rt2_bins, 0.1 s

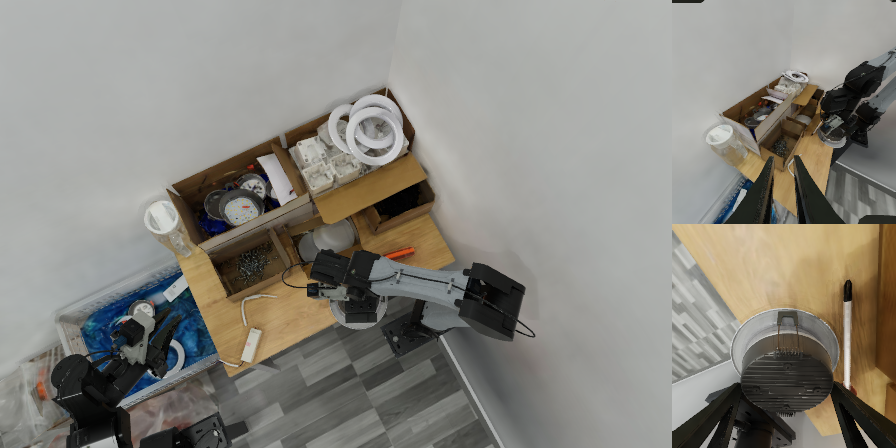R 121 -192 48, -1 -1 -100, 90 -43 -1, 92. L 202 153 313, 48 -83 -27, -86 -50 1, 22. Camera -43 -59 1278, 27 -13 -96, -45 -89 -1

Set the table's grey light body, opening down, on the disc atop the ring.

0 127 126 129 128 128 128 0 128 128 128 128 128 128 193
